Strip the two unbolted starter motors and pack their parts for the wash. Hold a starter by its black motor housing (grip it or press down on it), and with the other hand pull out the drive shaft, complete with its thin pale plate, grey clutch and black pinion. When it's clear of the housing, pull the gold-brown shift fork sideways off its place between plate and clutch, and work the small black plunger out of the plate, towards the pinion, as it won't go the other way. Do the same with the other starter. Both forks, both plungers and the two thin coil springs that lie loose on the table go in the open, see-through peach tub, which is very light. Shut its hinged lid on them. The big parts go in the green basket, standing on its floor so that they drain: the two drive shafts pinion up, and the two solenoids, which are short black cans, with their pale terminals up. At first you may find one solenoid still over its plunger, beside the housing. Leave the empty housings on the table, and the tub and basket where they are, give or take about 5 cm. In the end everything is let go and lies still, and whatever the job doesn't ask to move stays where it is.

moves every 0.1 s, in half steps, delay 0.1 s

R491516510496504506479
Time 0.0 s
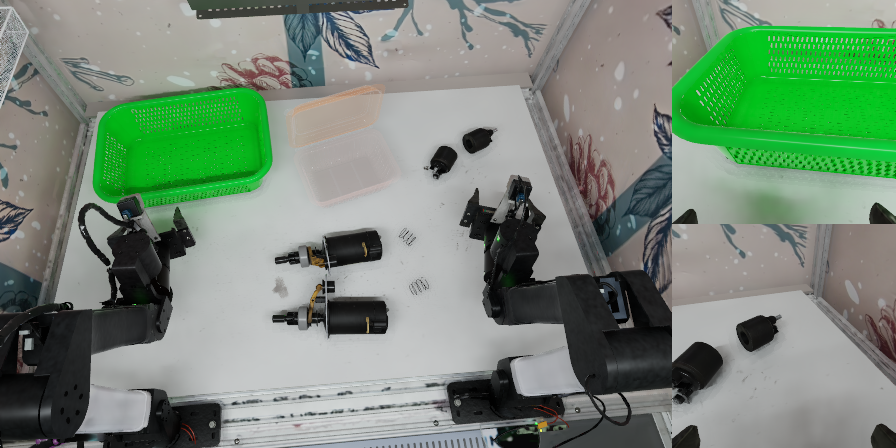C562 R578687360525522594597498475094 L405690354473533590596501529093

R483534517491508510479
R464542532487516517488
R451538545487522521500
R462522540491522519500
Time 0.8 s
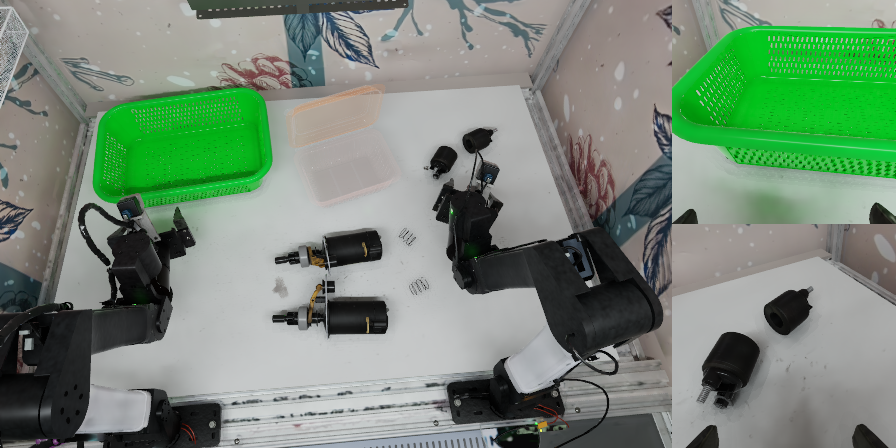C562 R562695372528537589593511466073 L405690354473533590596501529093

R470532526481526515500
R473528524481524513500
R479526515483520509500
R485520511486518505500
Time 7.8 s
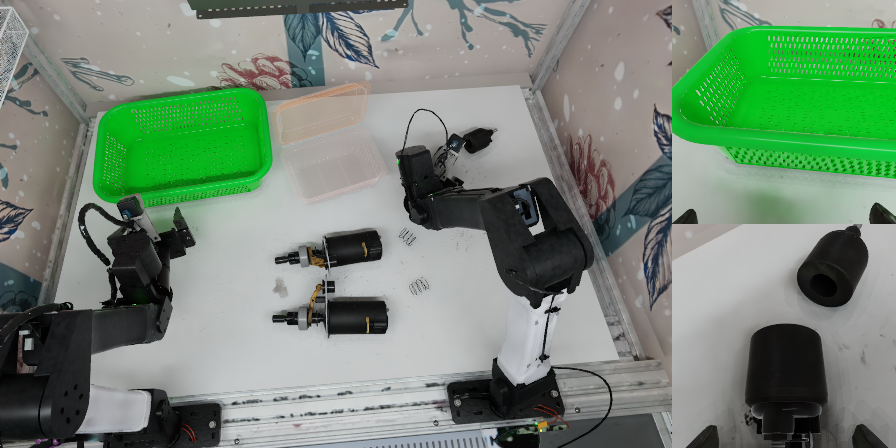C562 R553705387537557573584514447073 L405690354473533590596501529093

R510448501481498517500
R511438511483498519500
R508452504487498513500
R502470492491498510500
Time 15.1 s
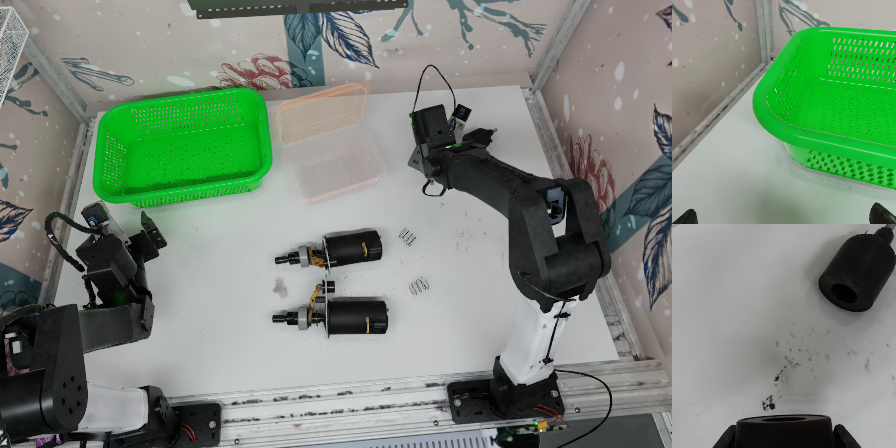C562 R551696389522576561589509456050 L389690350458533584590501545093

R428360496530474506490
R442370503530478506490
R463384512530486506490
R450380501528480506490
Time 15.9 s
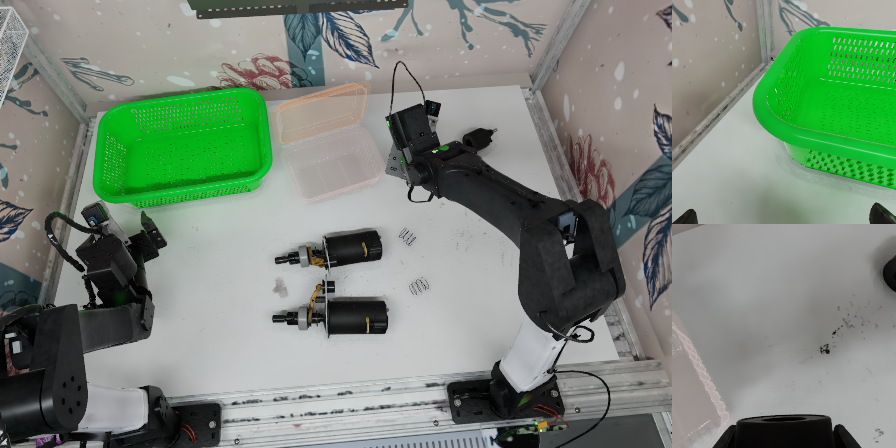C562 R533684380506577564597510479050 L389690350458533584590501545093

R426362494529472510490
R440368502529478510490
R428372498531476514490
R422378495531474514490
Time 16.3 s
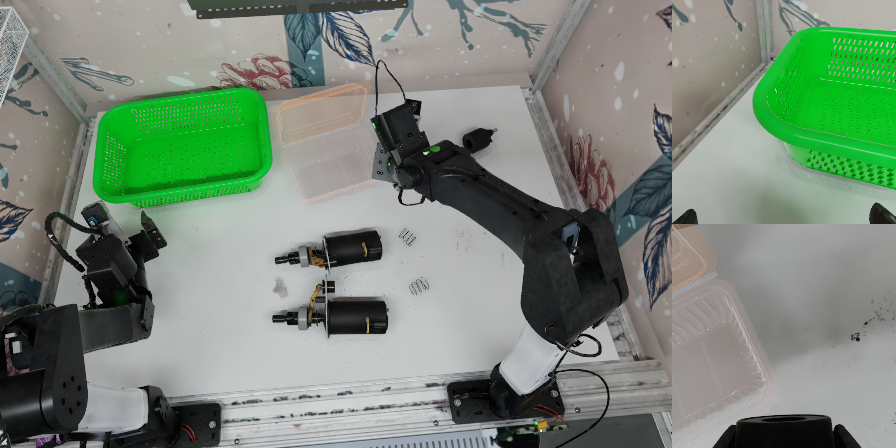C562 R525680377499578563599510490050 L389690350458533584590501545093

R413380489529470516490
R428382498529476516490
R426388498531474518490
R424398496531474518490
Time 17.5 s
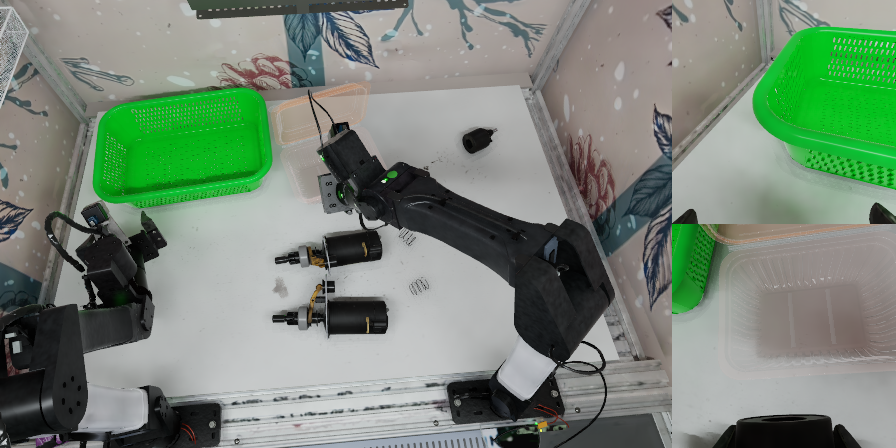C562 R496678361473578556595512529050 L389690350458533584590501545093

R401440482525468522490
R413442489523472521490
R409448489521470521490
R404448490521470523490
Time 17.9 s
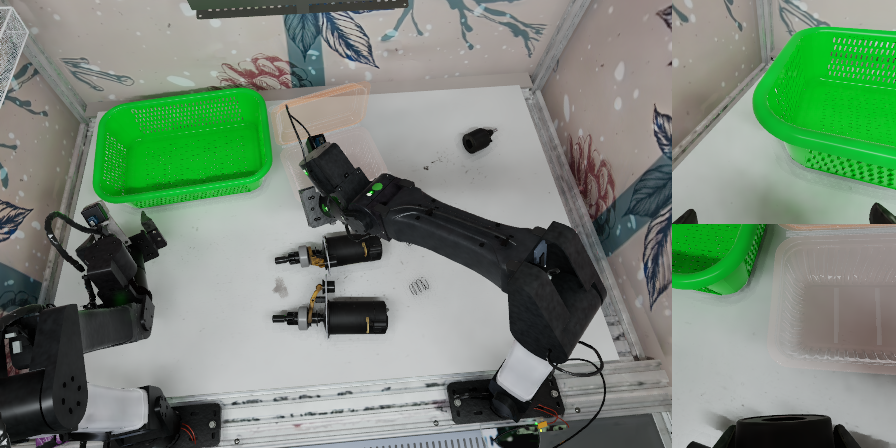C562 R486680355464578551589513543050 L389690350458533584590501545093

R393444486523466523490
R400434492523472525490
R396428492524470527490
R392424496524470531490
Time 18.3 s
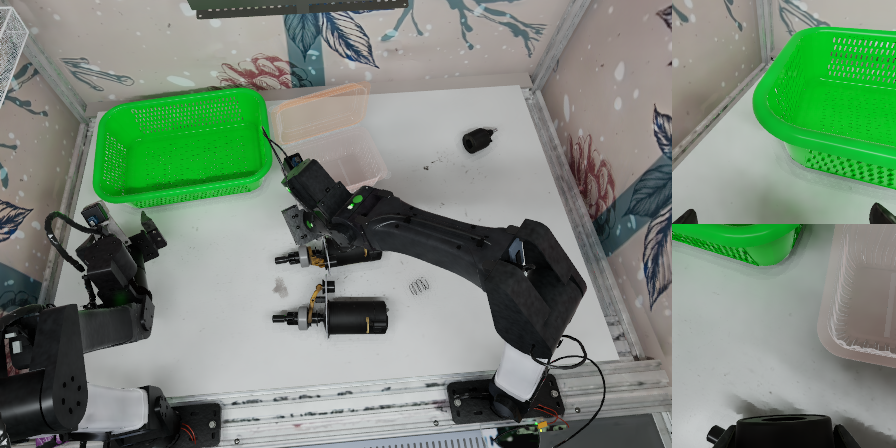C562 R478686349460580544584513553050 L389690350458533584590501545093

R380426493524466531490
R396422500524472531490
R394428494522472531490
R394432492522470531490
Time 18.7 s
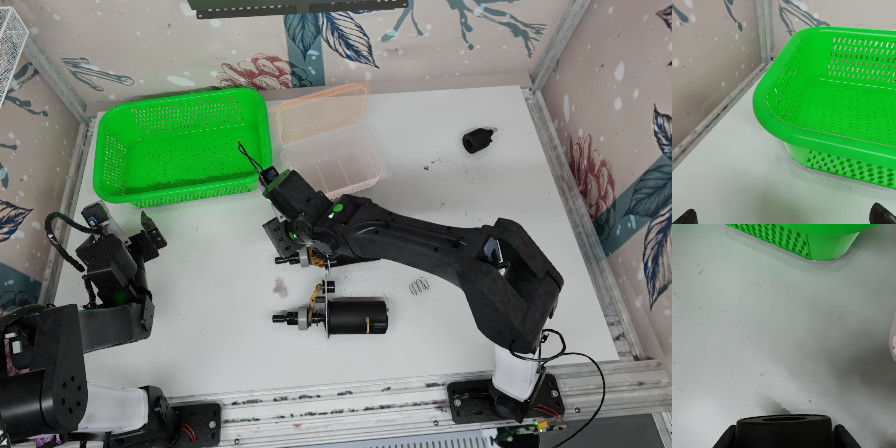C562 R468689344453580538575514565050 L389690350458533584590501545093

R383436487522468533490
R398430494522472533490
R395430488520472533490
R391428488520470533490
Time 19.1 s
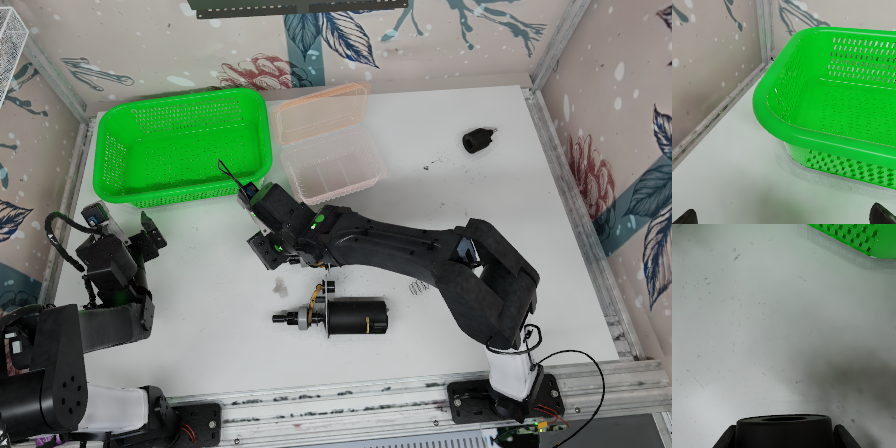C562 R459694339448580531566515573050 L389690350458533584590501545093

R377432485520466535490
R394426490520472535490
R395432484518470533490
R391434484516468533490
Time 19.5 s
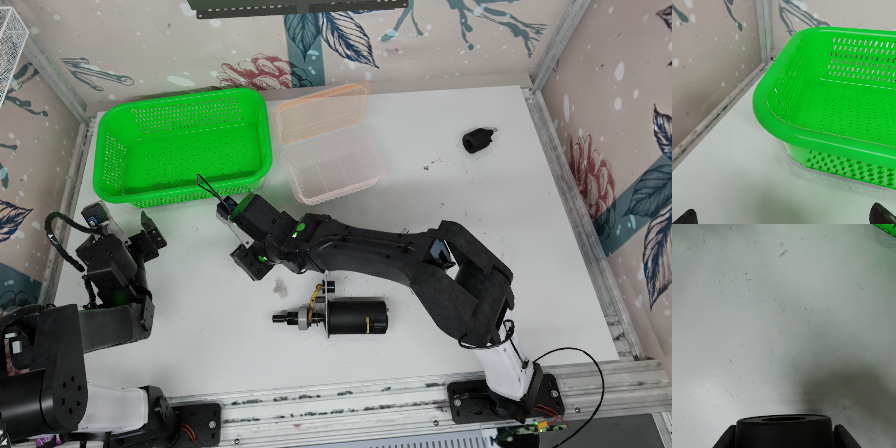C562 R450698335444579524557516581050 L389690350458533584590501545093

R383434485516468535490
R387450483516468533490
R397458486514470533490
R410450495514476533490
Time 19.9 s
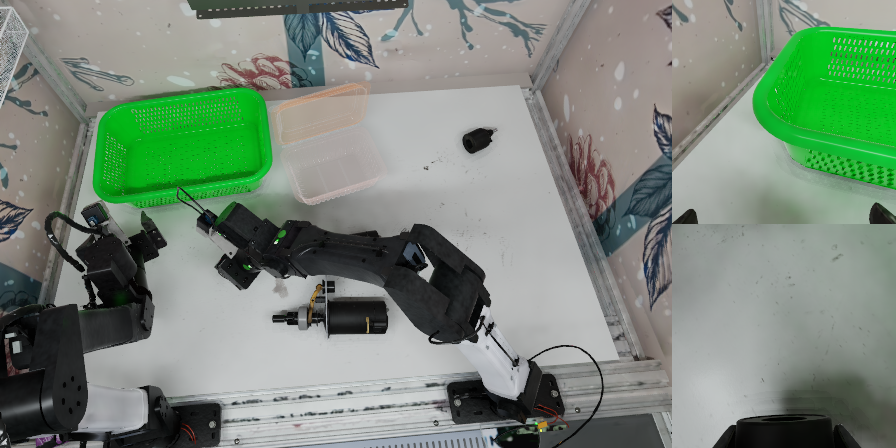C562 R440705331441579517547517587050 L389690350458533584590501545093

R426446504516484533490
R437446508516488533490
R446454507514490531490
R450458505512490529490
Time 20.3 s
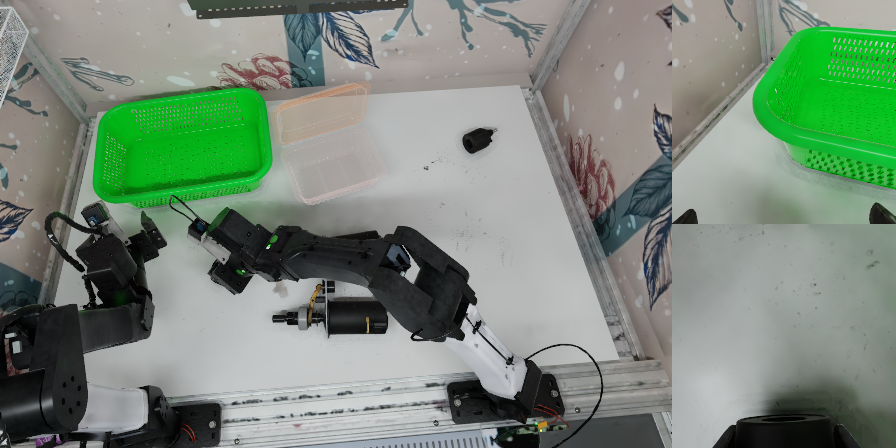C562 R436707331437576516543517589050 L389690350458533584590501545093

R458466502511492525490
R464472500511492523490
R468478498509492521490
R470482498509492519490
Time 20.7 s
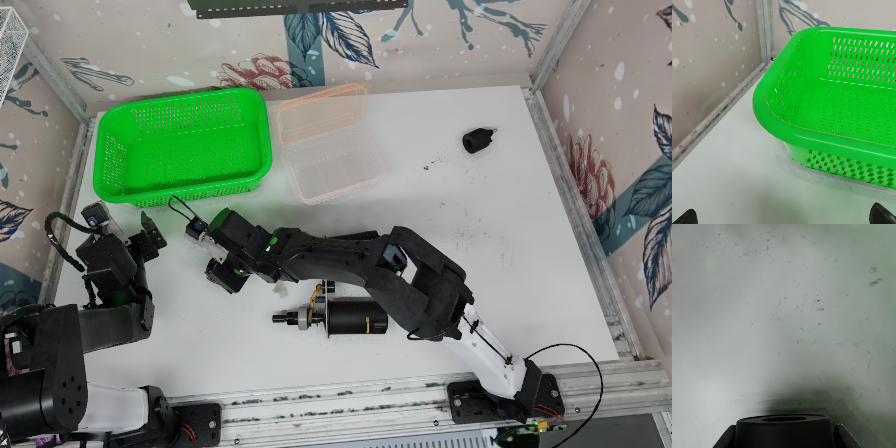C562 R434707332435574516542517589050 L389690350458533584590501545093

R474488496507492516490
R476494495507492514490
R480494495507494512490
R482492495505494510490
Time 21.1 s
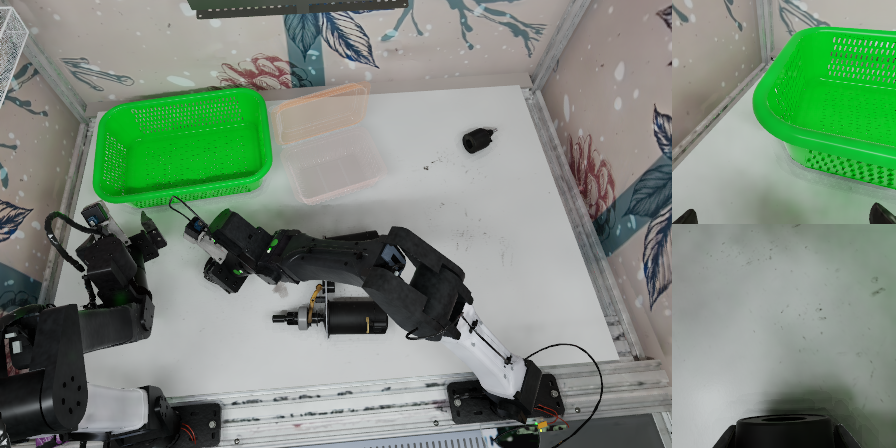C562 R433707332432571517541518590050 L389690350458533584590501545093

R484492493505494510490
R484492493506494508490
R484492493506494508490
R486492493506494508490
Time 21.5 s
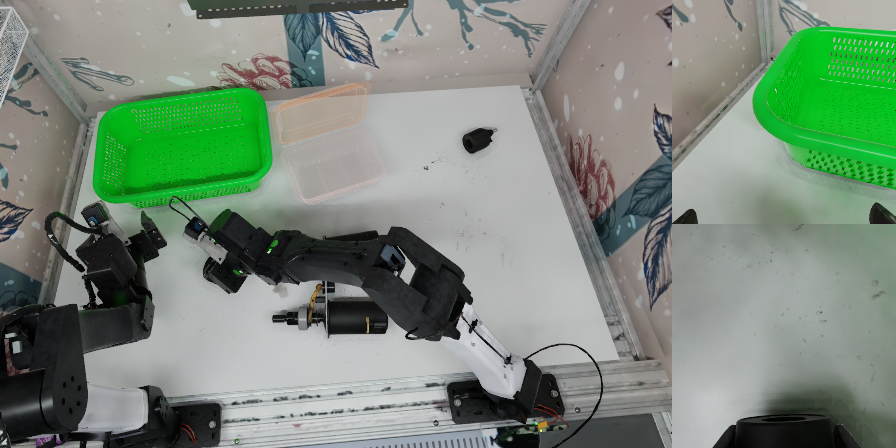C562 R433707332432571517540517590050 L389690350458533584590501545093

R486492493504494508490
R488492493504496506490
R490492493502496504490
R492492494
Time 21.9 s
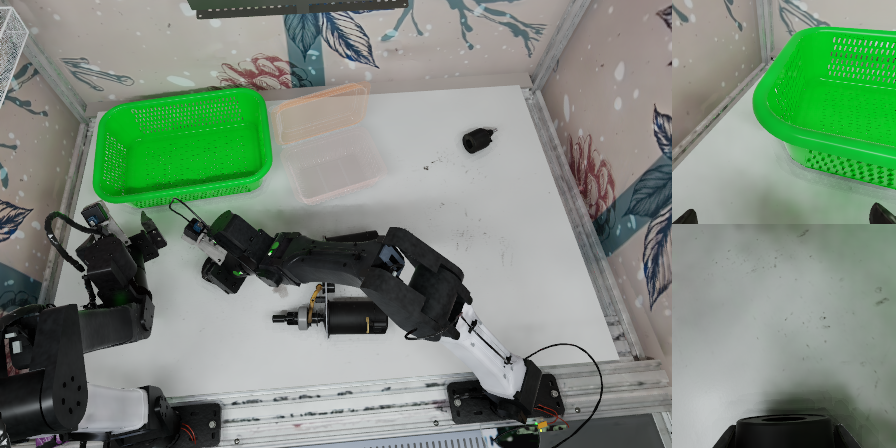C562 R432707332430569517539516591050 L389690350458533584590501545093

R494492496
R496494498
R496494498
R498494500
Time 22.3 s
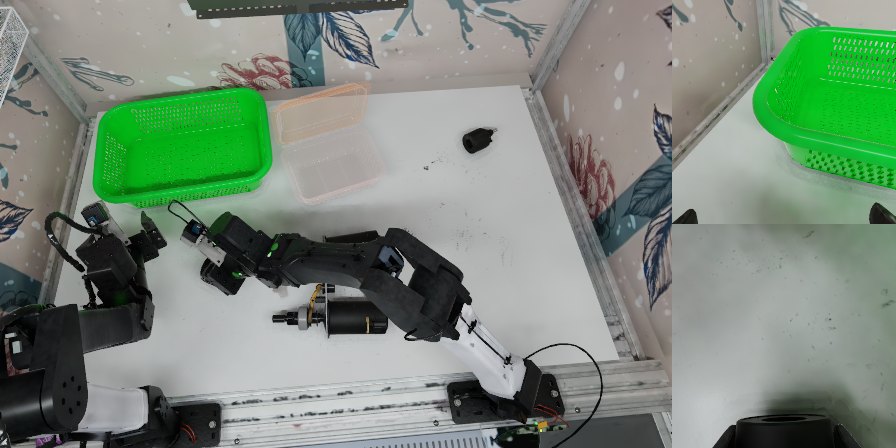C562 R431707331430569517538516591050 L389690350458533584590501545093

R498494500
R498494500
R498494502
R498494502
R498494502
R498494502
R498494502
R498494502
R498494502
R498494502
R498494502
R498492502500500502517 L504504498498502502477
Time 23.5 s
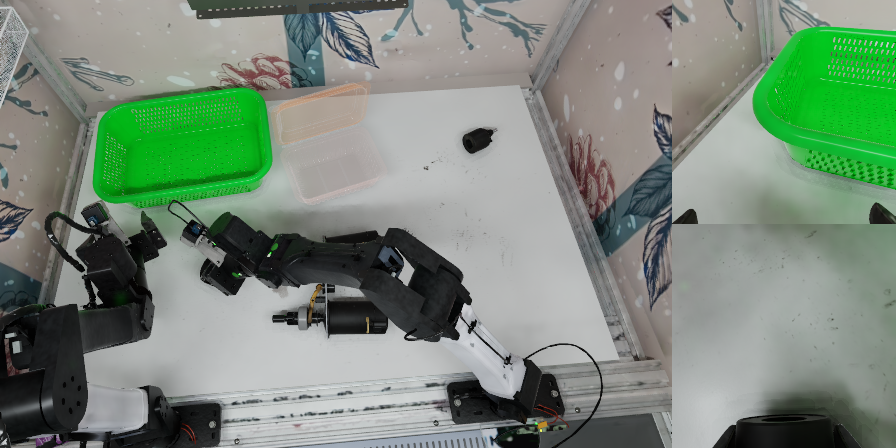C562 R431707331429569516538517591050 L389690350458533584590501545093

R498492502500500502517 L508506496496504504477
R500490500500500502516 L518512493489512509487
R508494500 L527516490483520515500
R518480501 L535514486475528523500
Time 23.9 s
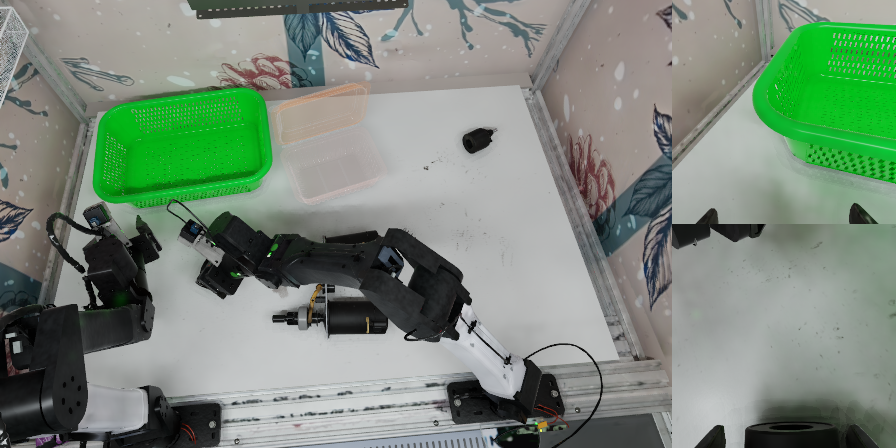C562 R430705331427567516536518592066 L390692349458535584590505543071

R524464499 L541508484470534526500
R524436503500504498500 L545502485470538528500
R526416508500506498500 L547510483466540528500
R526434508500506496500 L539518486471532522500
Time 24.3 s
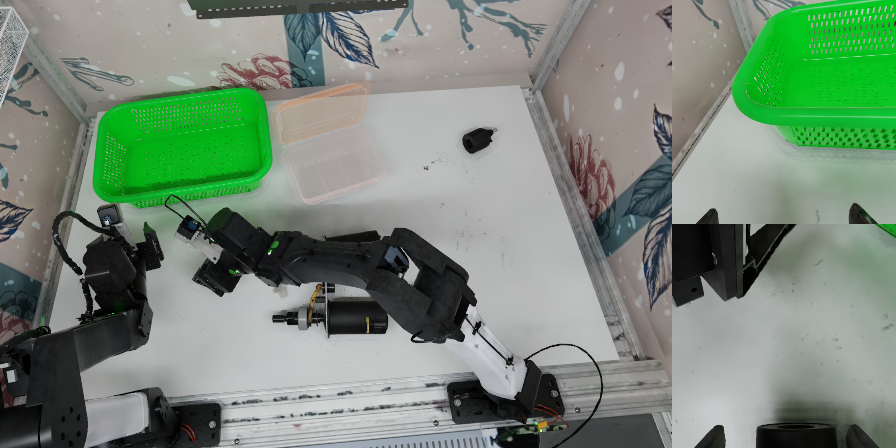C562 R430697331425564517535517592066 L394690346466540585594521528071

R523444517502514500500 L541520484469534522500
R522452527504520504500 L543516485469536524500
R530470534505530512500 L547506485466540528500
R538484536511536521500 L549500489466542530500
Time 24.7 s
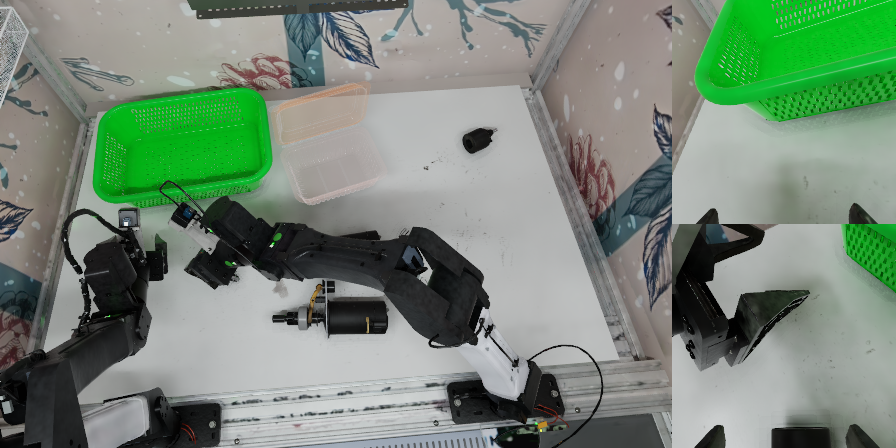C562 R430688332422559521537518591066 L399694343473550582593534510071

R564502536509540517500 L547498489466542530500
R578508537509540513500 L547498485464542530500
R590494537504534502500 L541498484468538526500
R598476540502530496500 L537494486471536524500
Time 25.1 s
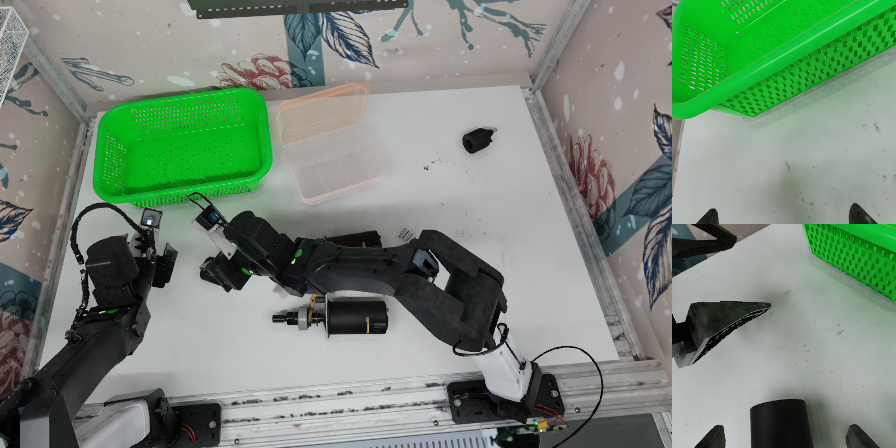C562 R438692333422555531547518586066 L404693341479558579588546490071

R602470538501526490500 L535494486473532522500
R584482537499522488500 L527492490481524515500
R590502529495518480500 L527488492483524515500
R601522522490518471500 L525484491483522515500
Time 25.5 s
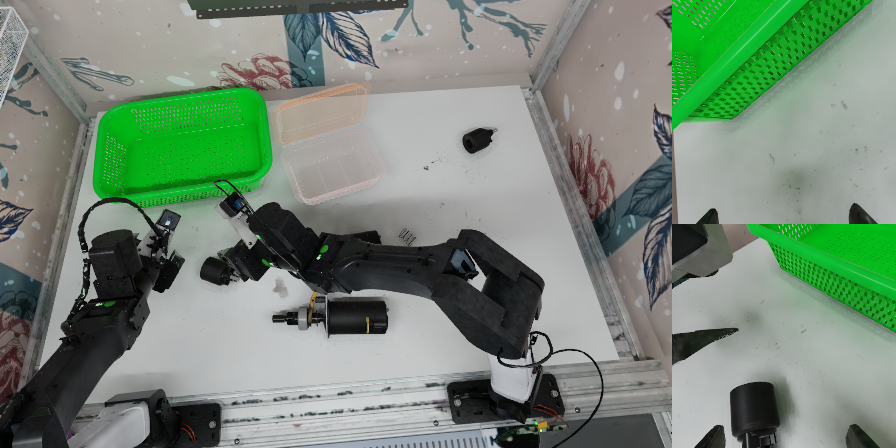C562 R448683338424552539554518582066 L407694339483566573580552471071

R621526519486518465500 L528478494483526517500
R601524514488516469500 L522476495487520513500
R605518516488516467500 L519480491487520515500
R612524511488514465500 L521482489483522515500
